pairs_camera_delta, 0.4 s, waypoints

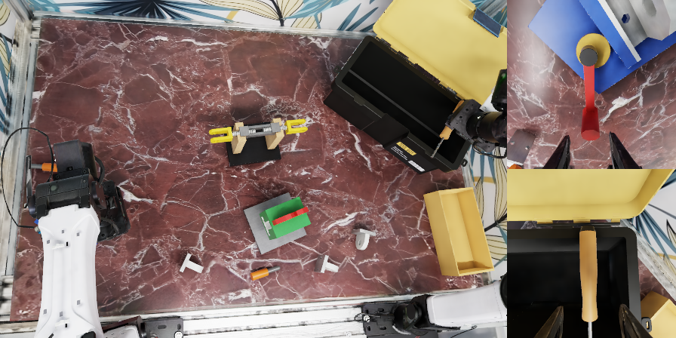R 469 -100 816, 13 -15 98, 80 60 -1, 52. L -276 93 738, -5 20 98, -32 -93 18, 37. Camera 857, 17 -24 -96

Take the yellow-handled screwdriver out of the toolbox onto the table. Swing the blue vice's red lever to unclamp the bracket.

R: position x=+0 y=-7 z=+23 rotation rx=+6.8 ry=+5.3 rz=+0.7 grip=-1 | L: position x=-3 y=+5 z=+23 rotation rx=-0.1 ry=+1.1 rz=+0.2 grip=-1
